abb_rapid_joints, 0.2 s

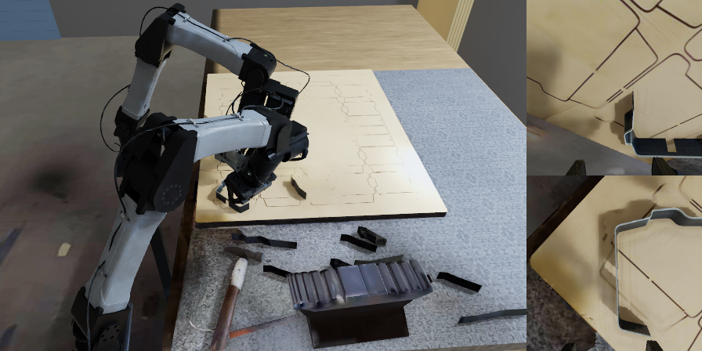R joints 36 126 108 -76 -27 -93, 285 -8 86, -32 32 -89, 78 63 -6, 44. L joints -25 118 98 -83 14 -59, 293 128 94, -29 -12 -95, 57 -82 -7, 43. Camera 239 -693 759, 11 74 -67, 99 -15 0
T_ROB_R: MoveAbsJ [36.4,126.5,107.9,-76.3,-26.5,-93.0], vmax, fine, tool0;
T_ROB_R: g_MoveTo 43.5;
T_ROB_L: MoveAbsJ [-25.2,117.7,98.3,-83.1,13.7,-59.5], vmax, fine, tool0;
T_ROB_L: g_MoveTo 43.3;

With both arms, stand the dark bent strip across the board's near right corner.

T_ROB_R: MoveAbsJ [35.9,124.3,109.2,-77.6,-28.1,-94.9], vmax, fine, tool0;
T_ROB_R: g_MoveTo 43.8;
T_ROB_L: MoveAbsJ [-24.8,116.5,100.8,-83.6,15.5,-60.2], vmax, fine, tool0;
T_ROB_L: g_MoveTo 44.0;
